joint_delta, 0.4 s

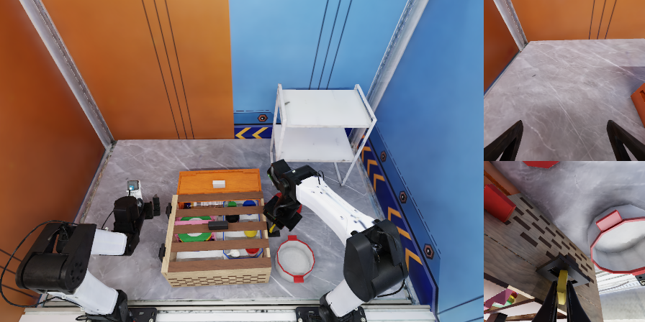R joints 25 90 72 -70 -15 66, 237 -149 138, -6 24 -97, -66 -74 -14, 10. L joints -3 92 21 45 -11 0, 383 320 82, 90 16 -41, 13 -99 -9, 97. Camera -140 -52 891, 65 0 -76, -1 -100 -1

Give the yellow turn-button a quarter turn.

R501493495509502048495
